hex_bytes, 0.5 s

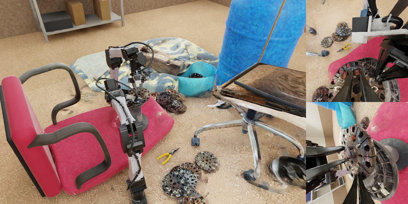R -135 785 1009, 37 55 75, -13 83 -54, 0. L -80 760 1016, 13 73 -67, -99 3 -16, 15. Camera 1112, 0 63 78, 100 0 0

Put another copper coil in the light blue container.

8018018008037FA809FFF75E69769F9268256DAE49
